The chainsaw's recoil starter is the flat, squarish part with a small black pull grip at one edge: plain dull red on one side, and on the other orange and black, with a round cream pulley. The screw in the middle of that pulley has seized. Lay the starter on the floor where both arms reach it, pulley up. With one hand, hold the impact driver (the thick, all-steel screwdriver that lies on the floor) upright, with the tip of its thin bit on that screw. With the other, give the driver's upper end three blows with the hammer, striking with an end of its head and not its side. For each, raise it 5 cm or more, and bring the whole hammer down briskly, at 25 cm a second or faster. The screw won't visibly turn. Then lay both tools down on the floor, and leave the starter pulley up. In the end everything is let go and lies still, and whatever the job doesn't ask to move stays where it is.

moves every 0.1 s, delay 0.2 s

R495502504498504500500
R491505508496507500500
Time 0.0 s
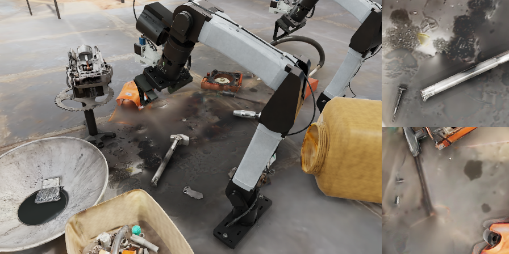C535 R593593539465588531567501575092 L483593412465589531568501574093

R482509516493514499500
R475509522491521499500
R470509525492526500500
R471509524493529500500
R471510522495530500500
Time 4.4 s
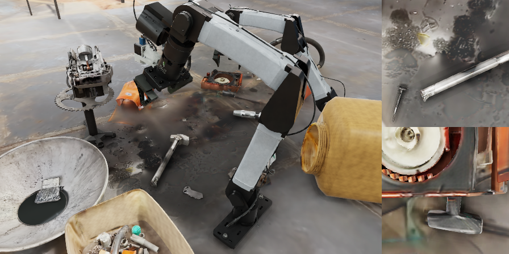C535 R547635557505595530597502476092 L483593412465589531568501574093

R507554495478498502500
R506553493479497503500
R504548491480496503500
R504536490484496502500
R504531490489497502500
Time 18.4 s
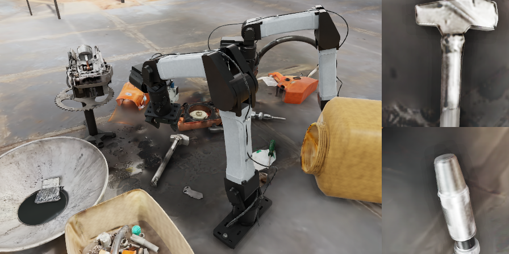C535 R557637503506599511543488589062 L485641444509596528596499472059

R500503498
R500502498
R500502499
hold
hold
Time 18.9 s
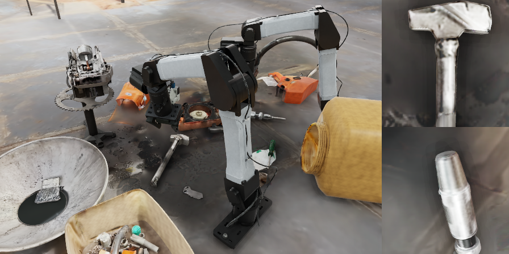C535 R557637502506599510543488589062 L486641445511595529595498470059

hold
R502508502499498500500 L499507497496500501500
R504515504498495500500 L499514495492500503500
R508525506496491501500 L498526489485499505500
R509529508495488503500 L496535484480498508500
R512531508494486504500 L493539481477497509500
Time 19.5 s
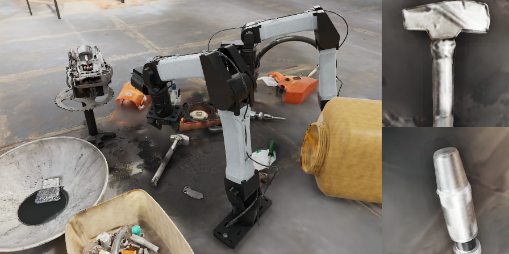C535 R559642503508599508541489590062 L486644445511596525595497469059

R512528508493485505500 L491539480477496510500
R507515503495488504500 L490525484483496509500
R504513501496489504500 L490521487489496508500
R500514501497490505500 L490519492494496507500
R502515502497492504500 L493520492495496505500
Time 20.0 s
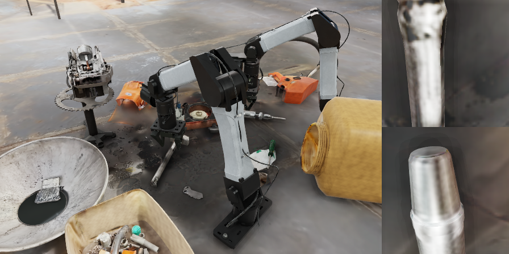C535 R565657507507600501530497595062 L487658441506600502595495468059

R500513501498495503500 L496517492495497503500
R497511500499496503500 L496511494496497503500
R497511499500498502500 L495508496497497503500
R498511499 L495506496497497503500
R499511499 L496506495497498502500
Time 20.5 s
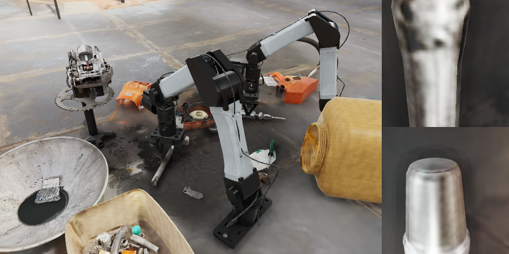C535 R565663508503600499523500597062 L486665440503600500595497469059

R499510499 L496505495497498502500
R499511499 L495503496498498503500
R499513499 L495501496498497503500
R499513499 L496500496498497503500
R500510499 L495499496498497503500
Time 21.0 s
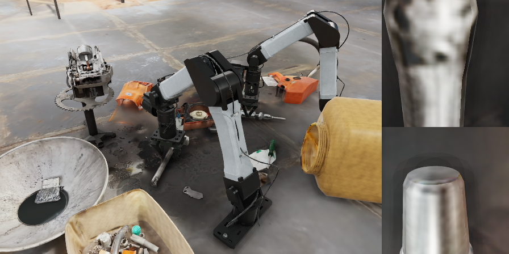C535 R565665508502600500523500597062 L486667440503600499595497469059

R499507499 L495499496498498503500
R498505499 L496499497498498502500
R498505499 L497499498
R499504499 L497499499
R499502499 L498499500
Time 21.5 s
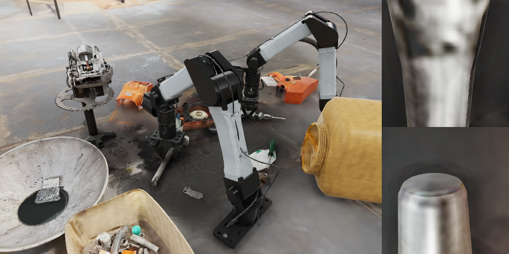C535 R565668508502600499523500597062 L486668439502600498596498470059

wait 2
L499499501
L499499502
L499499501
L498499502
L499499502
L499499502
L498498502
L499498501
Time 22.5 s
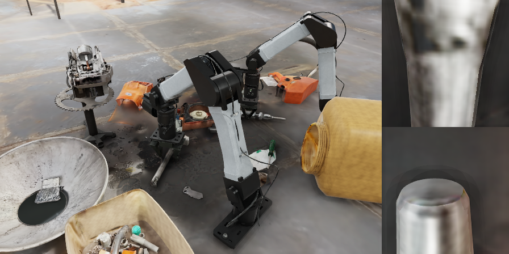C535 R565668508503600499523500597062 L485668439501600497596498471059

hold
hold
hold
R500500500500500500460 L500500500500500500460
R500500500500500500460 L500500500500500500460
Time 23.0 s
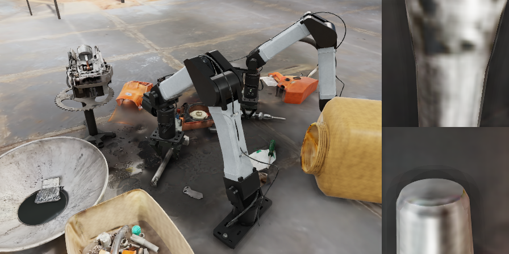C535 R565668508503600499523500597062 L485667439501600497596499471059

R500500500500500500460 L500500500500500500463
R501500502501500500469 L499500501501500501479
R501500502501500500469 L499500501501500501479
R500500502501500500469 L500500500500499500479
hold
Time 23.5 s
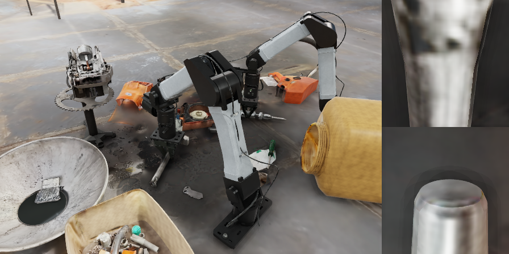C535 R565668507502600498523502597031 L485667439501600497595498470022

hold
R501498501 L500497500
R501495501 L500494500
R499481501501499502490 L500476500
R497468501501499504490 L499458501
R489455501503499511490 L496443505504502503490
R477444502505499521490 L491432512510504507490
R467433504507500528490 L493431513516510510490
R467431502506500528490 L496436512520516511490
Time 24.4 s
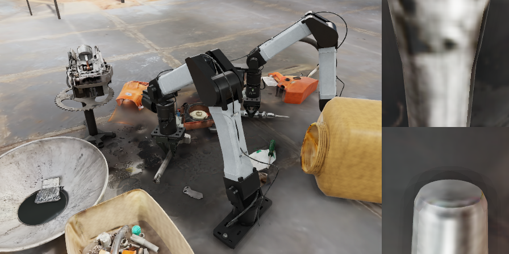C535 R568666506505600497522502598031 L487660436506599491596492473021

R469435498504499526490 L501444510521522510490
R466437496504499527490 L507450509520524508490
R462434496504499529490 L510455508520526507490
R461430495504499530490 L513458507520526507490
R460429494503499530490 L515459509521526507490
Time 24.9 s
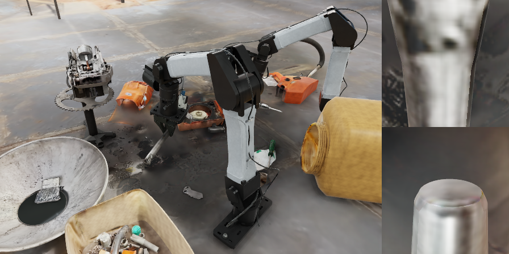C535 R559651508479598505520500598031 L486641439494599510590510457021

R459427494503500531490 L516458511521527507490
R467436495502500525490 L514468510516521505490
R466432495502500526490 L515468512517521505490
R463428495503500529490 L516466513518522506490
R467431495503500527490 L515470511516518505490
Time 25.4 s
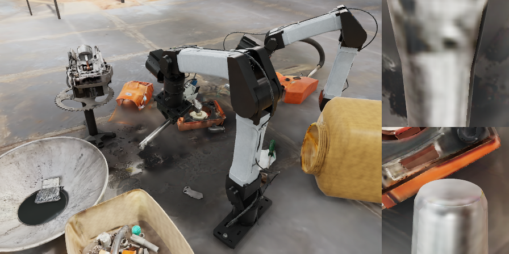C535 R550641506459591508519500598031 L489631441491595529576526440021

R466427494503500529490 L517465514518520506490
R463425494503500531490 L519463516520522506490
R469431495502500527490 L517469514517518504490
R471433493502499528490 L520466516518520505490
R466431493503499532490 L522464519520522506490
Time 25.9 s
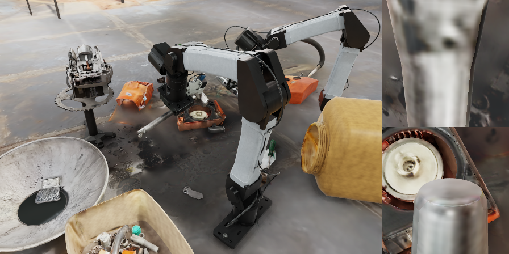C535 R539632505441580511517499599031 L491624445491590543562539432021

R461430491504499536490 L525459524523525507490
R469442489503499532490 L529456526524527507490
R473450490503499531490 L533456528524528508490
R473452492503499531490 L536456531524529508490
R474459493503499530490 L538455533524529508490
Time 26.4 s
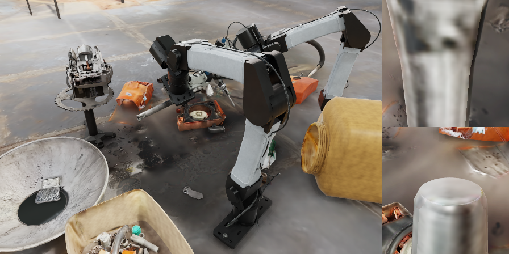C535 R524619504417554513515499599031 L494616452495580559544555429021

R476469493502499527490 L538455531524528507490
R485477494500499518490 L532460523520523505490
R489480495500499516490 L529463520516518504490
R490474495500499518490 L526465520513514503490
R490470495501499519490 L525464523513512503490
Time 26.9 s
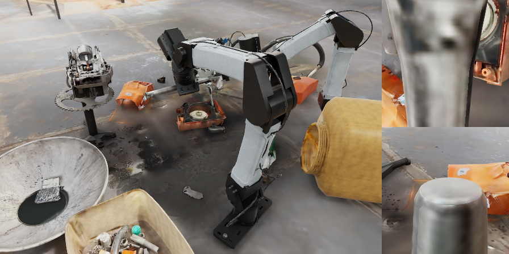C535 R515616502405526514514498599031 L501610463506569573522570432021

R491472494500499517490 L521463522513511502490
R494473495500499513490 L516465516512508502490
R496475496499499511490 L514466514511507501490
R497474496499499511490 L514467514510506501490
R497473496500499512490 L513467515510506501490
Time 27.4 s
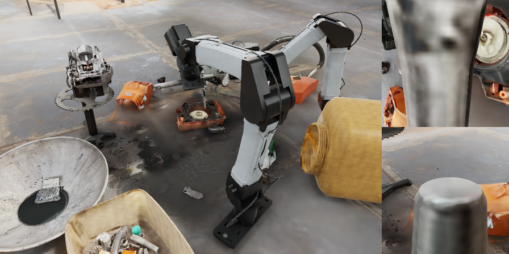C535 R512617502402515514514497599031 L506607468510566574515573433021

R497475496499499511490 L513467514510505501490
R497476496499499510490 L512468514510504501490
R496475496499499510490 L511468512510504501490
R497472496499499510490 L509469510509504501490
R497470496499499510490 L507469508509504501490
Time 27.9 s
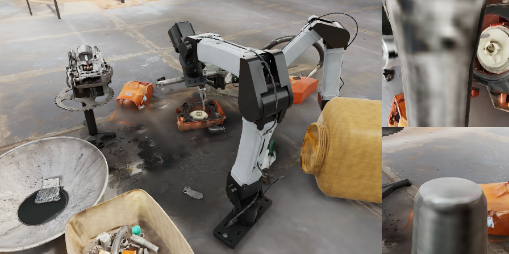C535 R512620502402512514514497599031 L509606471511566575514573433021

R497470496499499510490 L507470507509504501490
R497471496499499509490 L508471506509504501490
R497471496499499509490 L508471506509504501490
R498470496499499509490 L508474505508504501490
R498472497499499508490 L507481502506503500490
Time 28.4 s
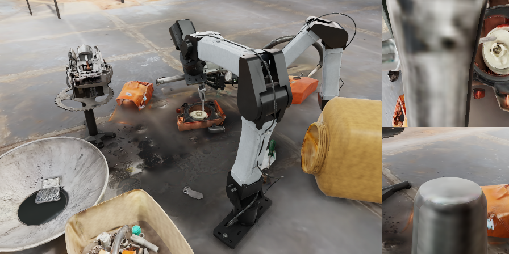C535 R512620502402511514514497599031 L509604473511564576514574435021

R498475498499499507490 L506488500504503500490
R498477499500500506490 L504492499503502500490
R498477499501500506490 L503493499
R498479499501500505490 L502493498
R499479500501500505490 L501495498
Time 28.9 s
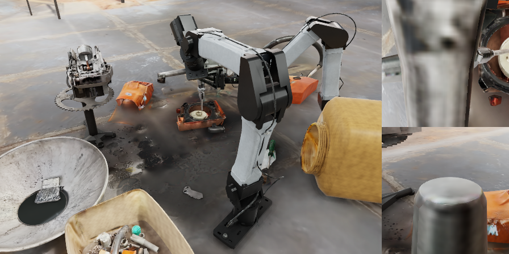C535 R511619501401508513513499599031 L510600474513561578512577438021

R500482501501500504490 L500498499
R500487501501500503490
R500494501
hold
R500503501 L499502500
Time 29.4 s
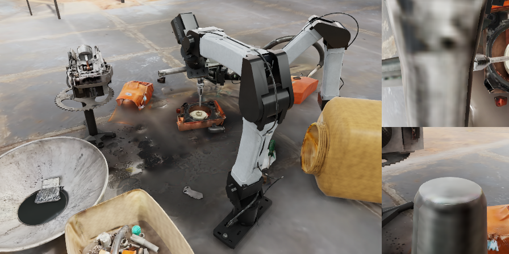C535 R511613501401504513513499599031 L511598474514559579512579439021

R500503501
R500503501
R500503501
R500503500
R500503500
R500503500
R500502500
R500502500
R500507500
R501512500
R501516500
R502524500
R501530500499500495490
R501533500499500493490
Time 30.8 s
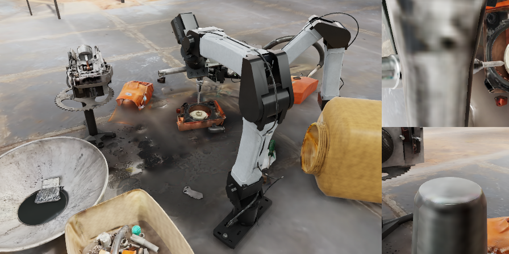C535 R511610501401498513513499599031 L511598474514559579511579439021

R501537500499500492490
R501536500499500492490
R501536499499500492490
R501536499499500492490
R502535500499500492490
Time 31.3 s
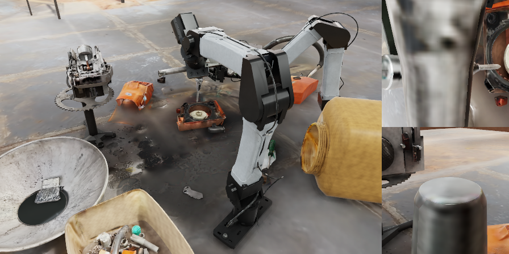C535 R511609501401496513513499599031 L511598474514559579511579439021

R502526500499500495490
R501514500
R500507500
R500508500
R501510499
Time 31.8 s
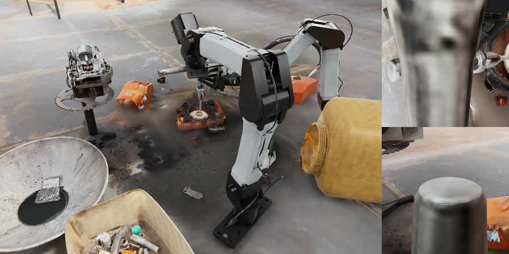C535 R511619500401503513513499599031 L511598474514559579511579439021

R501509499
R501507500
R501507500
R501507499
R501507499
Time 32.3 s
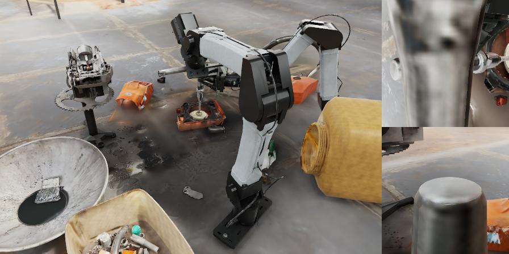C535 R511620500401502513513499599031 L511598474513559579511579439021

R501507500
R501507500
R500506500
R500506500
R500506500
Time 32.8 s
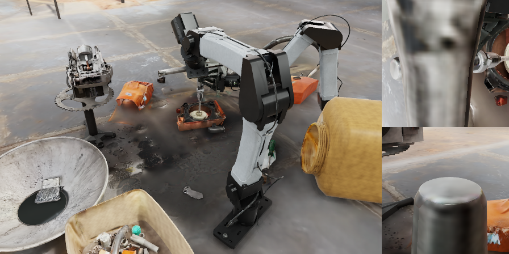C535 R511620500401502513513499599031 L511598474513559579511579439021

R500506500
R500506500
R500506500
R500506500
R500505500
R500505500
R500505500
R500505500
R500505500
R500504500
R500504500
R500504500
R500504500
R500504500
R500504500
R500504500
R500504500
R500504500
R500504500
R500504500 L495498504503500500490
R500503500 L490495509507500501490
R500503500 L483491516513501501490
R500503500 L477491519516502500490
R500503500 L473492521517503499490
R500503500 L475492521517503498490
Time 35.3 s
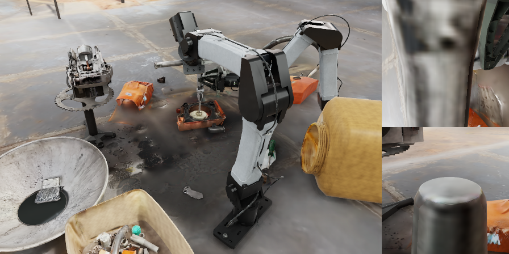C535 R511620500401502513513499599031 L506594479510549587507587450021

R500503500 L477492521517504497490
R500503500 L478491521517504496490
R500503500 L477491520517504496490
R500503500 L476491520517504496490
R500503500 L482498521512503495490
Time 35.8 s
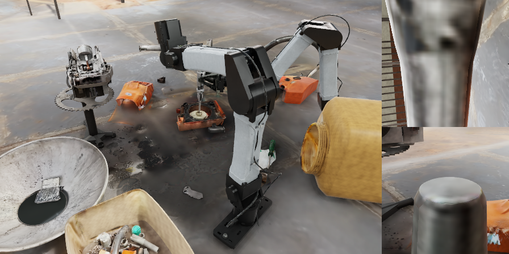C535 R511620500401502513513499599031 L493587490510520597498598480021

R500502500 L488504523508502494490
R500502500 L497506523504501494490
R500502500 L502501520502499495490
R500502500 L506495518502499497490
R500502500 L507488516504498499490
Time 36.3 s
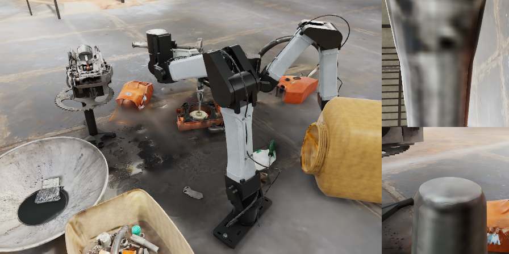C535 R511620500401502513513499599031 L486590499514505599500600495021

L501487514504496500490
L496488512503495500490
L494490512503495500490
L494489512503495500490
L495487512503495500490
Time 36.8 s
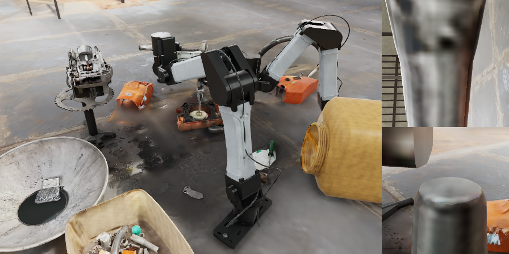C535 R511620500401501513513499599031 L490594503518505598501600495021

L495484510504495501490
L494481509504495501490
L494481508504495501490
L494481507504495501490
L495482506504496501490
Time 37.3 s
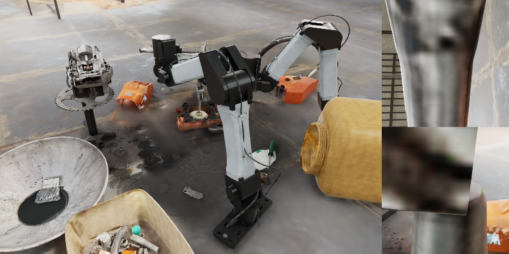C535 R511620500401501513513499599031 L490596505517506598502600494021

L495482506504496500490
L494482506504496500490
L494482506504495500490
L494482506504495500490
L496484504503496501490
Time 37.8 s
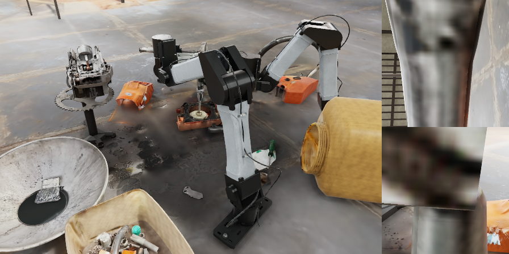C535 R511620500401501513513499599031 L490596505517505598502600494021

L497489502502497500490
L497495501
L499498500
hold
hold
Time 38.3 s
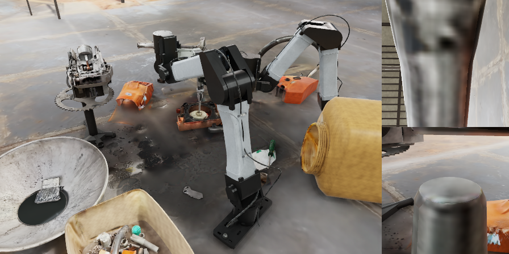C535 R511620500401501513513499599031 L489592507513503599502600497021

hold
L501498500
hold
hold
hold
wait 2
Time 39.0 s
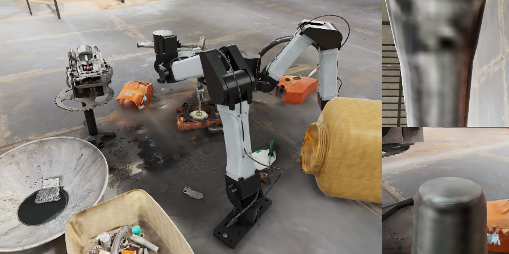C535 R511620500401501513513499599031 L489591507513502599502600498021

L501503500
L500506500
L500509501
L500513501
L500516501
L500518501
L500520501497501499490
L500520501496501498490
L499520501496500498490
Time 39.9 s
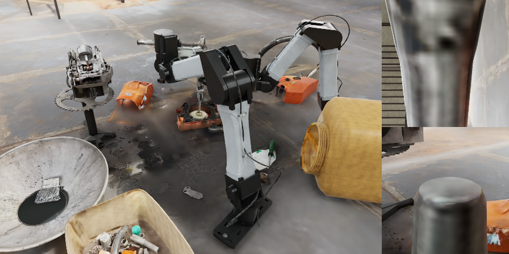C535 R511620500401501513513499599031 L489590507513500599500600500021

L499518500497500499490
L500515499
L500511499
L500505499
hold
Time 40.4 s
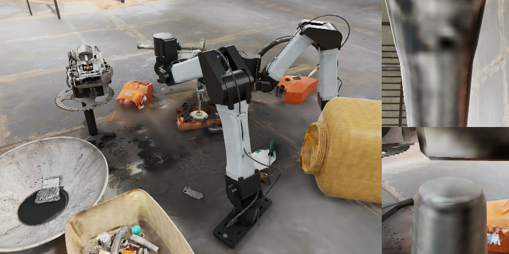C535 R511620500401501513513499599031 L489594507513502599502600498021

hold
hold
L500467496507500501490
L504408485519500503490
L507379477524501503490
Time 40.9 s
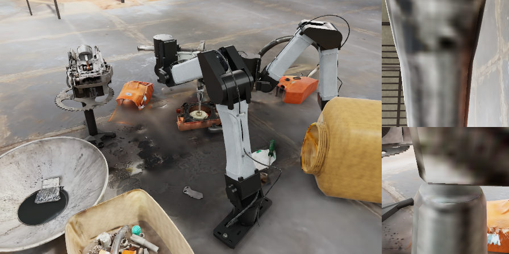C535 R511620500401501513513499599031 L489595507513502599501600498021

L508387477522501503490
L510409478517501504490
L508440482511501502490
L503464489506500501490
L500473492504499500490
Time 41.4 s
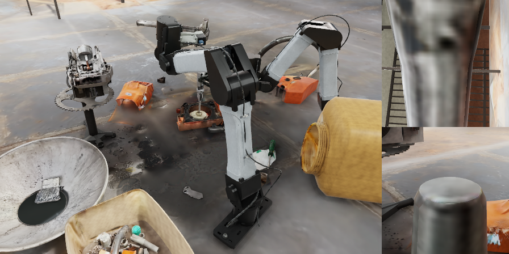C535 R511620500401501513513499599031 L491572505515486598498599515021

L500473492504499500490
L500473492505499501490
L500475492505499501490
L500481493504499501490
L501488496
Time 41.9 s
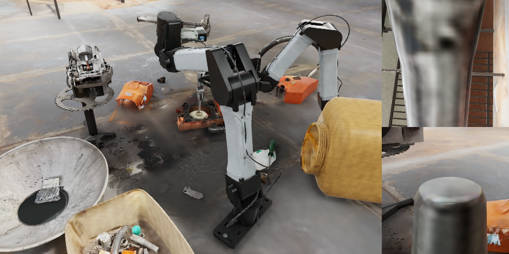C535 R511620500401501513513499599031 L491568504516484597499599516021

L500496499
L499501501
L498504502
L498504502
L498503502
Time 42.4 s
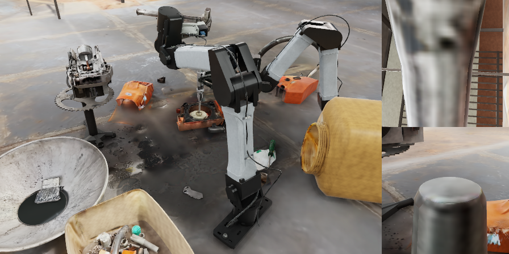C535 R511620500401501513513499599031 L492563502515481597498598520021

L498504502
L498504502
L498504502
L498504502
L498504502
L494535510493499499490
L489605523479499497490
L490604522479499497490
L491665524467500494490
L496630515475501495490
L503616505478502497490
L508571499486503499490
L509567498487504502490
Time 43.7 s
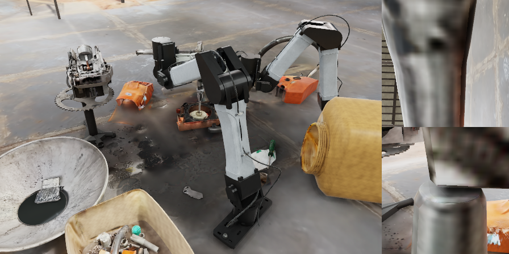C535 R511620500401501513513499599031 L487598508512503599505600497022

L509566498487504502490
L509567498487504502490
L509567498487504502490
L509567498487504502490
L509565499487504502490
L509565499487504502490
